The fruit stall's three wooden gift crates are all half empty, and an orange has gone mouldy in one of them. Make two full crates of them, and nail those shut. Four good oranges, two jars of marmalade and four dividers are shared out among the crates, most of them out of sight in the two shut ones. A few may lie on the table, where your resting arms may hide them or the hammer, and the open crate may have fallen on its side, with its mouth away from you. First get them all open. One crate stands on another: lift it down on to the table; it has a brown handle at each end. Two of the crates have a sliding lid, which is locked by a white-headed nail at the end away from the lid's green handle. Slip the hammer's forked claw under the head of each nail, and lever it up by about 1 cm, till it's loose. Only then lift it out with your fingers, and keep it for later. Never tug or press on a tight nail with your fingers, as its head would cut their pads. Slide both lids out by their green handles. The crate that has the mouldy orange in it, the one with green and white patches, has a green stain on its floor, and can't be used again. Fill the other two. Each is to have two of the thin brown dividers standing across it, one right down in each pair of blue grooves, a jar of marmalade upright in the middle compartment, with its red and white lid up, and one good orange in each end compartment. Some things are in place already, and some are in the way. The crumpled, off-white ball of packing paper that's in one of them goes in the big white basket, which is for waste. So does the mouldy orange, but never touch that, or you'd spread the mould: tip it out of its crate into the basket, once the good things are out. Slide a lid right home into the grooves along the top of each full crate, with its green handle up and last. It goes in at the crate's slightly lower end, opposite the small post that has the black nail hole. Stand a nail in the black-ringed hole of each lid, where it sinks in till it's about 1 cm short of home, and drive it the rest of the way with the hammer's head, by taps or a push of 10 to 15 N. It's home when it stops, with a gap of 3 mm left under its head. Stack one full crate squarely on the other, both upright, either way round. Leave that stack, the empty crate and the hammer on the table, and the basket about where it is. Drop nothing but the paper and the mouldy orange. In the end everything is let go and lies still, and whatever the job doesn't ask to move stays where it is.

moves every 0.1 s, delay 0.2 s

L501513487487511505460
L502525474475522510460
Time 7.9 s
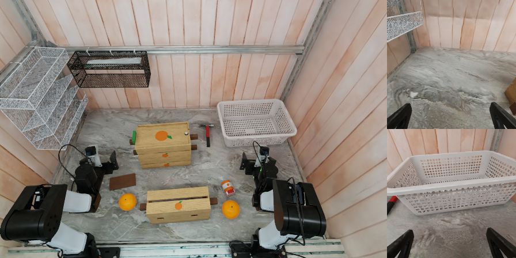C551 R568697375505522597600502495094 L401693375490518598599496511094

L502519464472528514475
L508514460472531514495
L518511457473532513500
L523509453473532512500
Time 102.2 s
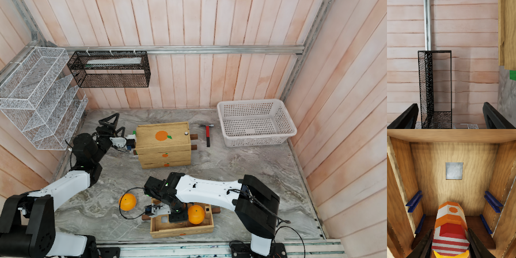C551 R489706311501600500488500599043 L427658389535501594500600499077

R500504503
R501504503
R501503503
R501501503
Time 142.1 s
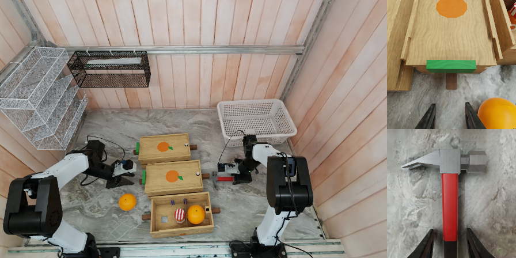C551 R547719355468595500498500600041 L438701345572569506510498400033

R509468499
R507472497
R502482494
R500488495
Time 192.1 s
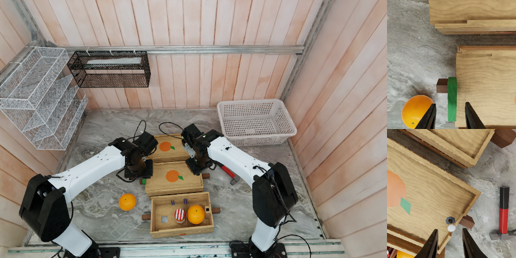C551 R505693353488598517581499559031 L450696348499598518599499511033

R501512499 L502505502
R502512499 L502504502
R502512499 L501503501
R502511498 L501503500
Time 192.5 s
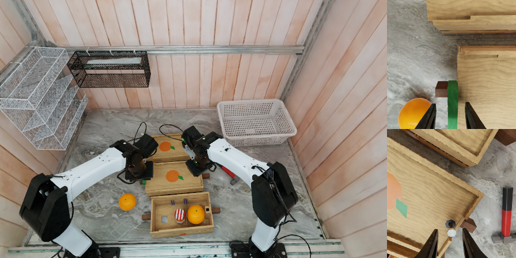C551 R505696352488598517581499559031 L450699348499598518599499511033

R502509498
R502508499
R502507498
R502507498
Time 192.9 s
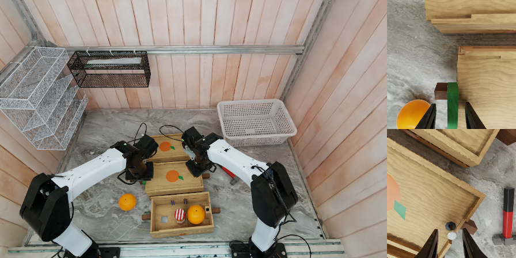C551 R505697352488598517581499559031 L450700348499598518599499511033

R503507498
R502507498
R502506499
R501504500
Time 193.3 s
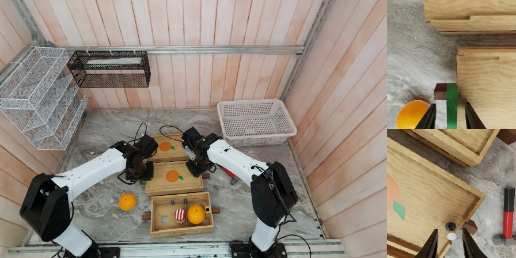C551 R505697352489598517581499559031 L450700348499598519599499511033

R501504500
R501503500
R501503500
R501502500
hold
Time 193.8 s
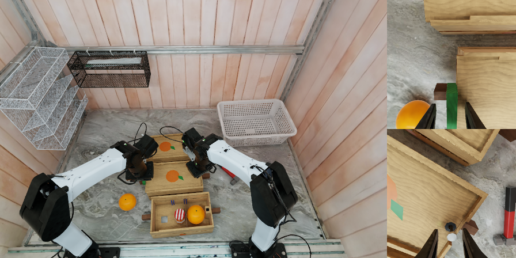C551 R505698352489598516581499559031 L450700348499598519599499511033

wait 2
R500500500500501499494 L500499500500500500494
R500500500500501499494 L500499500500500500494
R500500500500501500489 L500499500501500500489
R500499500500500500489 L500499500501500500489
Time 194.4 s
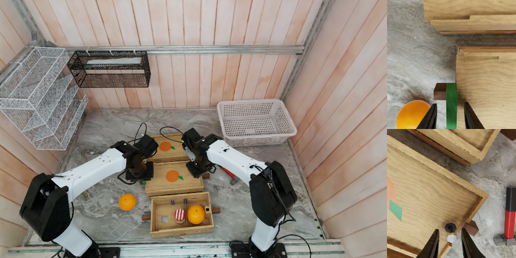C551 R505699352489598516581499559026 L450700348500598518599498511028

R500499500500500500489 L500499500501500500489
R500499500500500500491 L499499500500500500490
R500499500500500500493 L499499500500500500491
R499499500500500500494 L499499500500500500493
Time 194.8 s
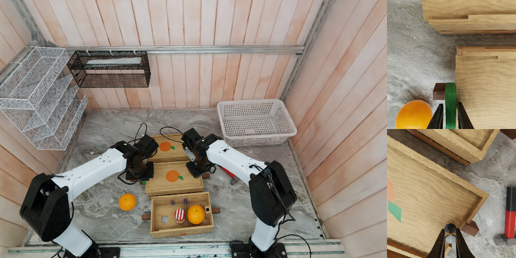C551 R505699352490598516581499559012 L450700348500598519599498511012

R499499500500500500495 L499499501500500500494
R499499500500500500495 L500499501500500500495
R499499500500500500504 L500499501500500500495
L500499501501500500504
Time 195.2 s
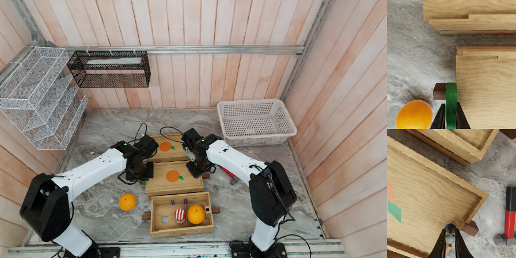C551 R505699352490598516581499558011 L450700348500598519599498511011

hold
hold
hold
R501493498
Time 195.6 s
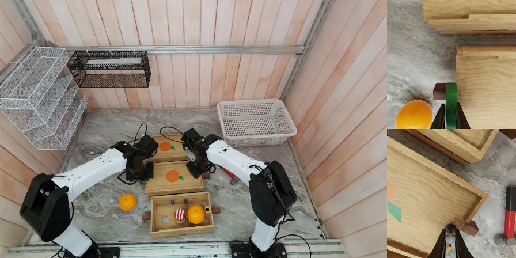C551 R505699352490598516581499558011 L450700348500598519599498511011

R502487497499500499500
R502482497
R503479497
R502480498
R501479499500500501500
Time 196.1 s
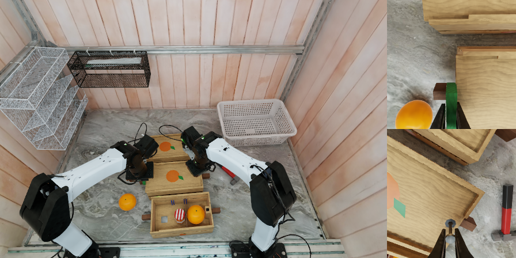C551 R505694352491598515581498558012 L450700348499598519599498511011

R501483500
R502487499
R502492499
R502494499
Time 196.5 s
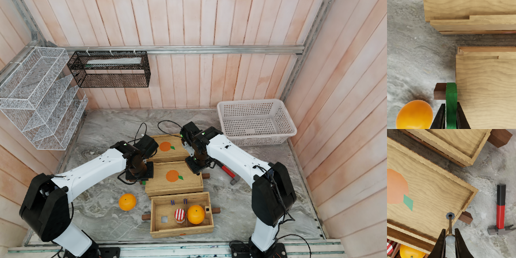C551 R505690352491598516581498559012 L450699348499598519599499511011

R501496500 L494500500
R501496500 L487500499
R500496501 L481500498
R500496501 L479500498
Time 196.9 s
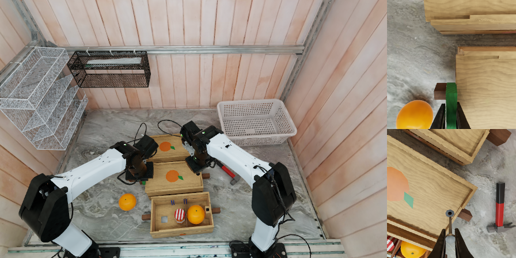C551 R505689352491599515581498559012 L450699348500598520599498511011

R500496501 L484500499
R500497501 L488501499
R500497501 L489501499
R500497501 L488501499
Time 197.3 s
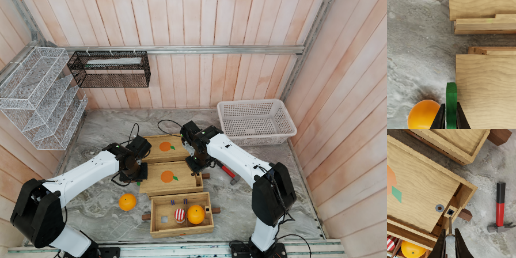C551 R505689352491599515581499559012 L444699347499598520599499511011

R500497501 L489501499
R499500501 L491501500
R498502501 L491500500
R498504501 L494501500
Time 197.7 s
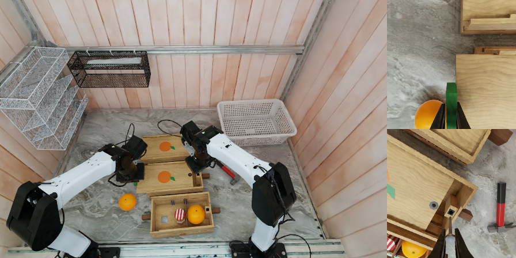C551 R505689352491599514581499559012 L441699347499598520599499511011

R499505501 L496501500
R500505500 L498501500
R500505499
R501505498
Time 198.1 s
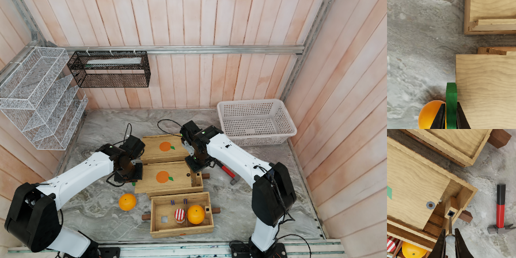C551 R504689352490598516581499559012 L440699347499598520599499511011

R502505498
R502505498
R501504499
hold
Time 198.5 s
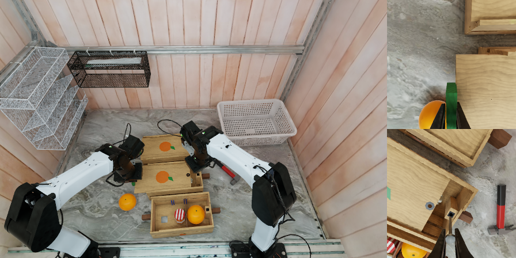C551 R505690352490598515581499559012 L439699347499598520599498510011

hold
hold
hold
hold
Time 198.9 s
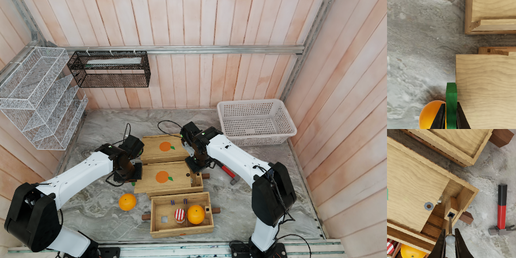C551 R505690352490598515581499559012 L439699347500598520599498510011

R502501499
R503503499
R502505499499500499500
R500505501
R499505501499500499500
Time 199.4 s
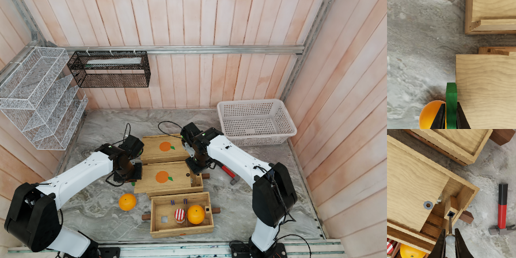C551 R505691351490598515581499559012 L439699347500598519599498510011

R499506501
R500508501498500498500
R500509501497500498500
R500511501497500497500
R499512501497500497500
R499515501496500496500
R500517502495500496500
R500517502495500496500
R499515502496500497500
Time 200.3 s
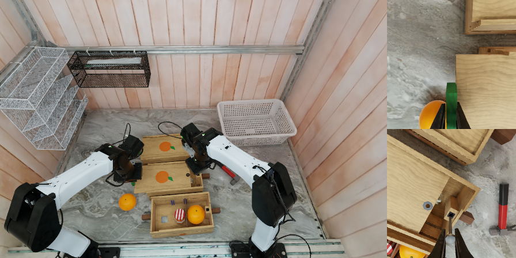C551 R505692351491599514581499559012 L439699347500598519599498510011

R499513501496500497500
R499512501496500497500
R499512501496500497500
R499510500496500497500
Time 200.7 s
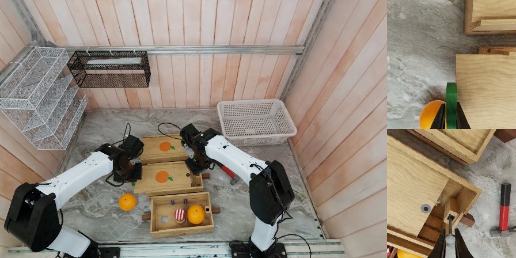C551 R505694352492599513581498559012 L439699347500598519599498510011

R499508500497500498500
R499508500497500498500
R499506500
R499503500
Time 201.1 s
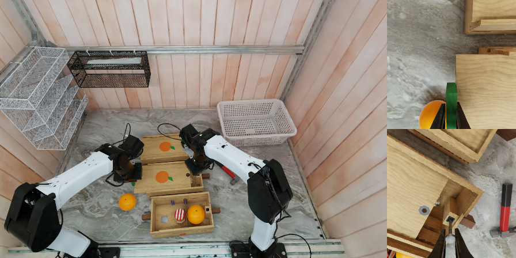C551 R505695352494599512581498559012 L439699347500598519599498510011

hold
hold
R501502499503500503500 L486500498499501501500
R501504497506499506500 L471500497499503501500
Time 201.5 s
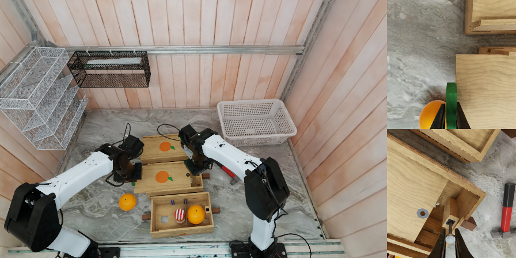C551 R505696352495599510581498559012 L439699347500598519599498510011

R501504497506499505500 L458499495499503501500
R501500499505499504500 L451498494500503501500
R501496501504500502500 L466498495
R502496501504500501500 L469499495501503501500
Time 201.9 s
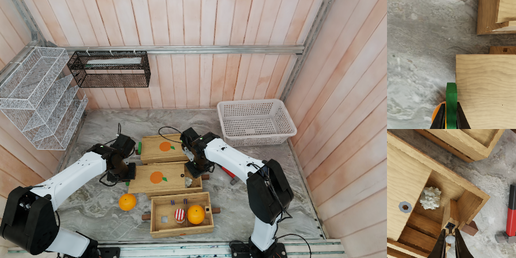C551 R505698351491599512581500559012 L429700346500598518600498510011

R502496501504499501500 L467499496
R502496501504500501500 L473499496
R502496501 L472498496501502501500
R501497501 L469498497
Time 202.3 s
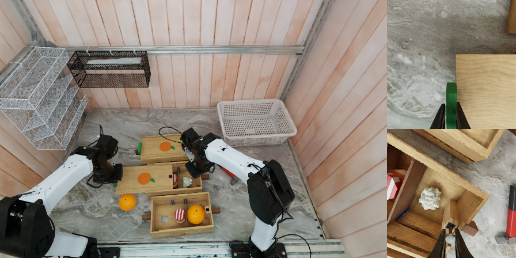C551 R505698351490599514581500559012 L417700345499598517599499510011

R501498501 L460498495
L459498495501501501500
L473497498502502501500
L477498499502502501500
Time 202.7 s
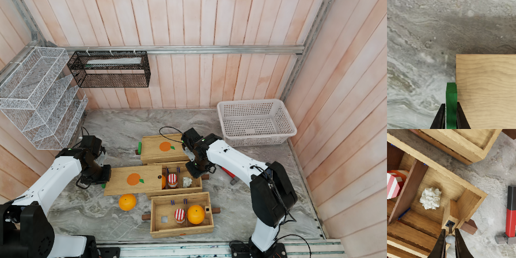C551 R505697351489598515581500559012 L406699343499599517599499511011

L479498499502502501500
L478498499502502501500
L482497500502502501500
L486497500502502501500
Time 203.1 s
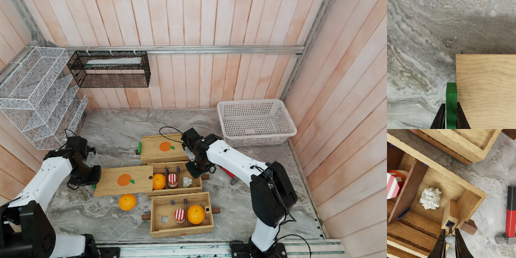C551 R505698351489598515581500559012 L398699342498599517599500512011

L488497501502503501500
L489497502502502501500
L490497502502502501500
L492497503
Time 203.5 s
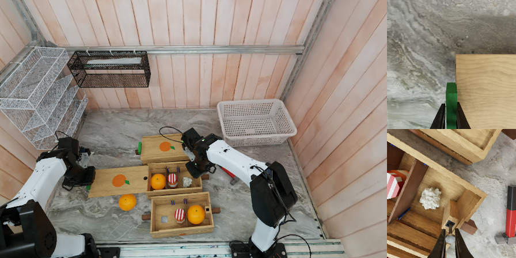C551 R505698351489598515581500559012 L394699342498599517599500512011

L492497503
L491497503
L493497504
L496497505
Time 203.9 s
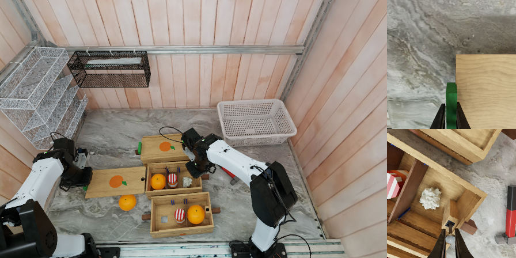C551 R505698351489598515581500559012 L391699341497599517599501512011

L499497506
L500497506
L500497506
L500497506
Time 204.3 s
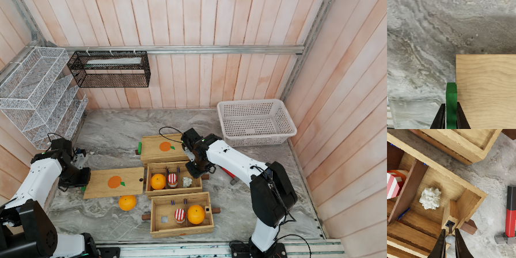C551 R505697351489598516581500559012 L390699341497599517599501511011

L500498505
L500500503
hold
hold
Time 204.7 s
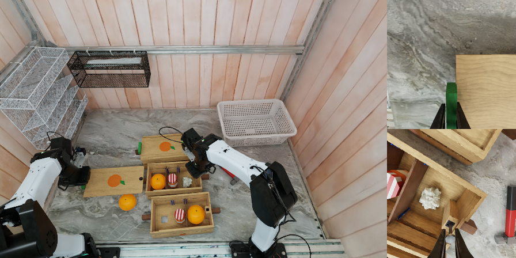C551 R505697351489598516581500559012 L390698342497598519599501510011

hold
hold
R500500500499500500515 L503490489498499500500
R500500500499500500515 L507479478496498499500
R500500499499499500510 L510470469495497499500
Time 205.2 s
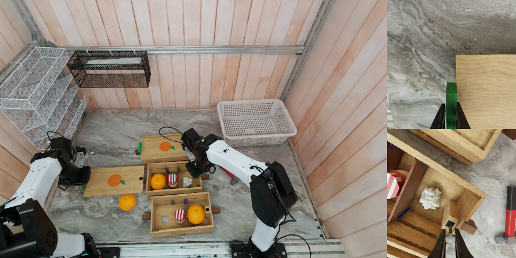C551 R505697351490598516581499559016 L390698342498598519599501510011

R498500498 L509473471496498499500
R497500498 L509471469496497499500
R497500499 L509470468495497499500
R497500499 L509467469496497499500
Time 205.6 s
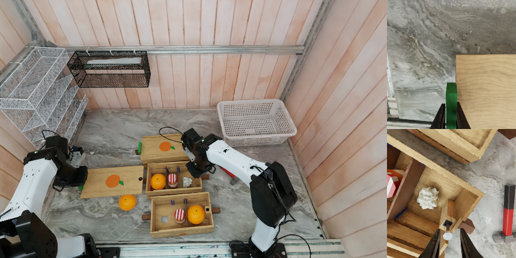C551 R506698351491598516581498559025 L392690337498598517599500511011

R497500499 L508463468498497500500
R498500500 L507462467498496499500
R498500500 L506466468497496499500
R498494500 L501465471502495501500
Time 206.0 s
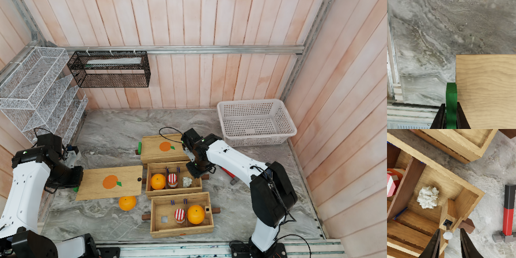C551 R506698351491598516581498559025 L394678330498598518599500512011

R499489500 L497464473506495502500
R500487499 L495467477507495503500
R501489499 L488490488503495501500
R501491499 L483514497497494499500
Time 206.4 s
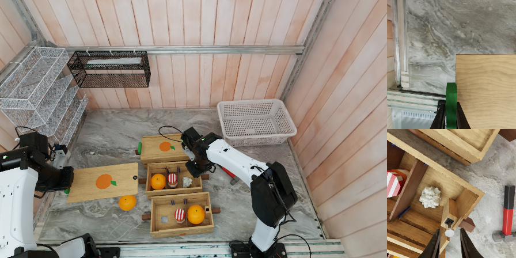C551 R505695351490598516580499559025 L392666324494597525598502519011

R501492500 L481526502495494498500
R501494500 L484535508496496498500
R501498499 L486538512498498499500
R501499499 L488538513
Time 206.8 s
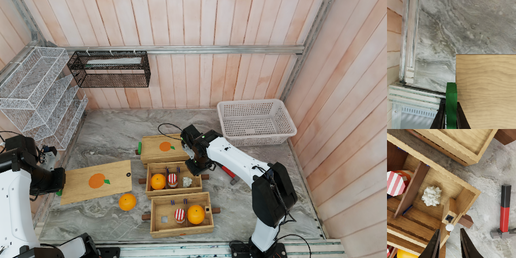C551 R505693351490598516580499560025 L386670324493597521597501525011

L489540516500498500500
L489540518
L490538517
L490539518501498500500
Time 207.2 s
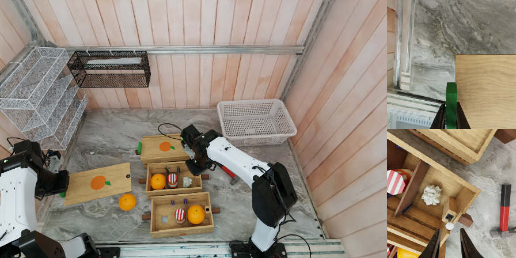C551 R505693351490598515580499560025 L383683327495598519596500526011

L490540518501497500500
L492532514501497500500
L494532513502497500500
L494532514502497501500
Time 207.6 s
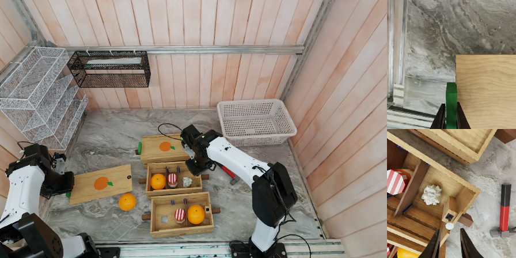C551 R505693351490598515580499560025 L380695332496598517596500527011

L495537514501497500500
L495538514
L496527510
L498522509
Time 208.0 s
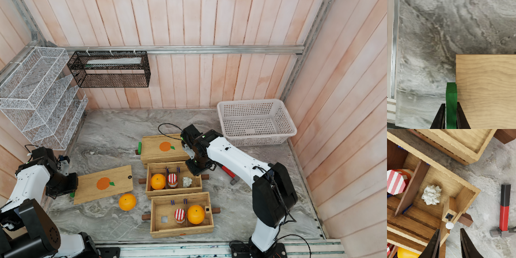C551 R505693351490598515580499560025 L378705336496598517596499529011

L499520506
L501521504
L503520500499498500500
L503517499
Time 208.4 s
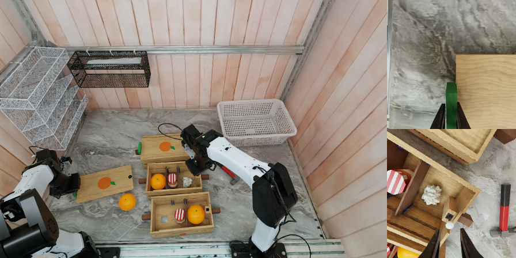C551 R505693351490598515580499560025 L376711339495598519596500529011

L504514498
L504514496
L505514495498499499500
L505515494497499499500
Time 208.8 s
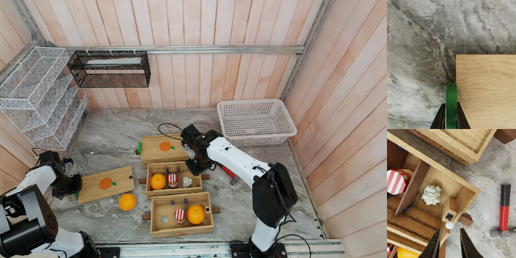C551 R505693351490598515580499560025 L376714340494598520595500530011

L505513494497499499500
L505512494
L505510494
L505509494
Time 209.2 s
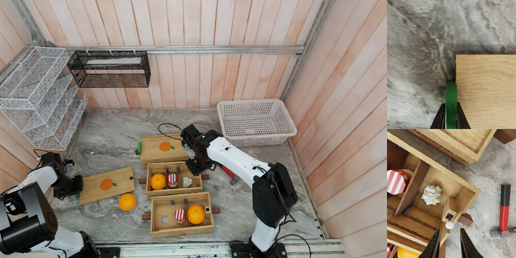C551 R505693351490598515580499560025 L376716340494598519595500530011

L506508493
L506507493
L506507493497499499500
L504505494
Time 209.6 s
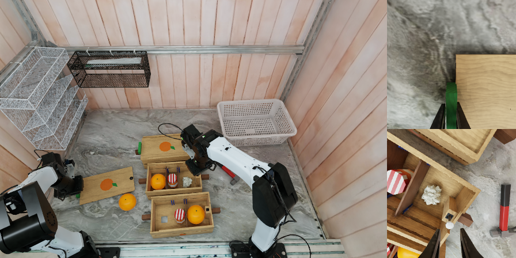C551 R505693351490598515580499560025 L376717340494598519595499530011

L502503496
L501502497
L500502497
L500502497
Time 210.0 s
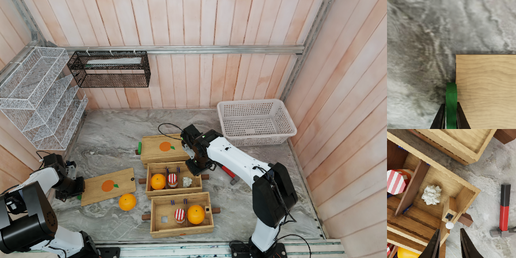C551 R505693351490598515580499560025 L377718339495598518595499531011

L501502498
L501502498
L501502498
L501501498
L501501498
L501501498
L500501498
L500501498
hold
R496490517501500501505 L500501499500501500515
R491480535501499502505 L500501499500501500515
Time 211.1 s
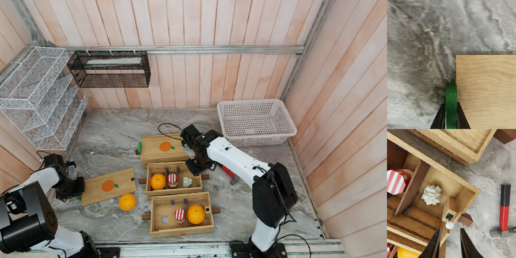C551 R505693351490598515580499560025 L378718339495598518595499531011

R485476553503499503500 L500500500500501500510
R484486557501498501500 L503500501
R482499558501497501500 L503500501
R479503562503497502500 L503500501
